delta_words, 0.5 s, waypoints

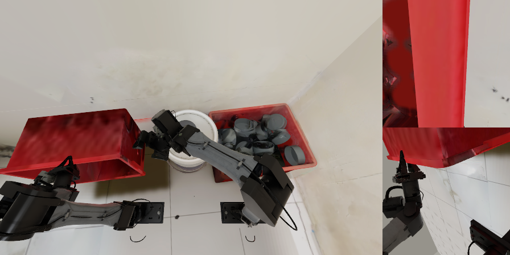R -186 564 173, -80 59 -14, 60 78 -18, 92. L -569 677 168, -26 26 93, -5 -97 25, 18. Camera 728, 0 90 44, 100 0 0

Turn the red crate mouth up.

R right 0 tipaway 0 L left 13 up 59 away 10 tipnear 6 tipleft 5 close 18
